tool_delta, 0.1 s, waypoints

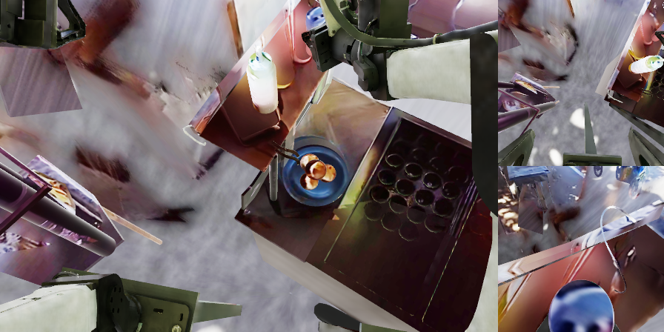R 76 515 467, -43 51 75, 87 2 49, 32. L -237 250 258, 7 88 46, 99 0 -15, 92. Camera 827, -8 92 38, 100 9 0

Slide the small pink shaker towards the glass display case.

R506521499503502498495 L500500500
